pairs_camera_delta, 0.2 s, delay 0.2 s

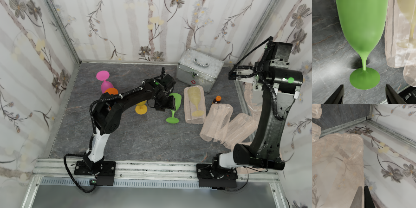R 412 -110 687, 43 -16 89, -1 -98 -17, 4. L 73 30 978, 40 48 78, 91 -9 -41, 61. Camera 951, 1 -53 -85

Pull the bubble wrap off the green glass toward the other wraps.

R: position x=+0 y=-2 z=-3 rotation rx=+0.7 ry=+0.2 rz=+0.0 grip=-4 | L: position x=+1 y=-1 z=-1 rotation rx=+0.1 ry=+0.2 rz=+0.0 grip=-1
